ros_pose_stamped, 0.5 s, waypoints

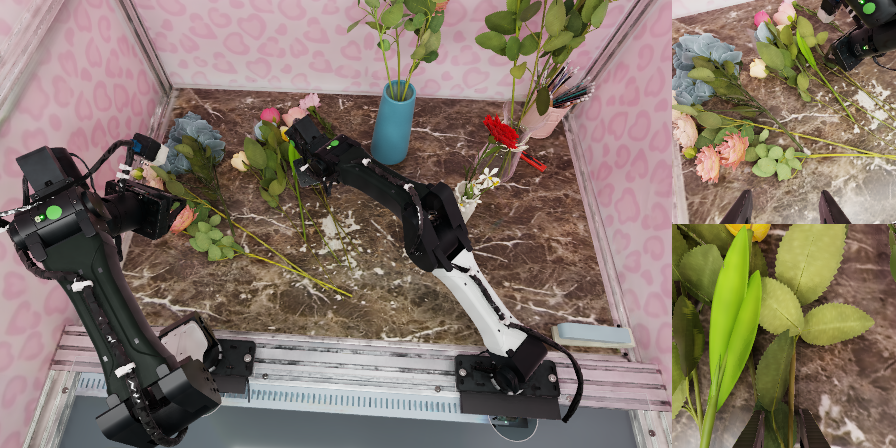R 449 121 38, 48 20 -85, 40 -92 1, 23. L 209 333 279, 65 -25 -72, -34 -94 2, 42. Camera -122 28 871, 46 3 -89, 6 -100 0
right_pose: {position: {x: 0.4488, y: 0.1206, z: 0.0378}, orientation: {x: -0.942, y: -0.197, z: -0.266, w: 0.052}}
right_gripper: {position: 0.0229}
left_pose: {position: {x: 0.2091, y: 0.3333, z: 0.2788}, orientation: {x: 0.913, y: -0.158, z: 0.370, w: 0.073}}
left_gripper: {position: 0.0422}

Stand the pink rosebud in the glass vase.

right_pose: {position: {x: 0.4558, y: 0.1202, z: 0.0178}, orientation: {x: -0.945, y: -0.203, z: -0.252, w: 0.049}}
right_gripper: {position: 0.0215}
left_gripper: {position: 0.0415}
